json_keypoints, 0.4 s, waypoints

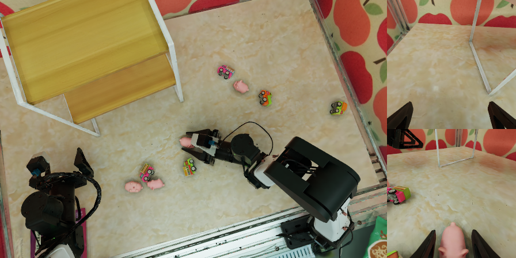R 335 -15 26, 51 82 -26, 85 -53 0, 47. L 380 335 76, 91 5 -42, 5 -100 1, 94. Camera 235 -2 769, 18 -5 -98, -27 -96 0
{"right": {"points": [273.9, -113.3, 56.8, 306.7, 2.8, 25.7, 363.7, -32.7, 25.7]}, "left": {"points": [271.0, 329.2, 126.7, 382.8, 277.6, 76.7, 376.6, 391.6, 75.6]}}

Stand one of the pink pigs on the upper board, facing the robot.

{"right": {"points": [273.9, -113.2, 56.8, 312.1, -0.5, 25.7, 358.1, -29.2, 25.7]}, "left": {"points": [271.0, 329.2, 126.7, 382.8, 277.6, 76.8, 376.6, 391.6, 75.7]}}
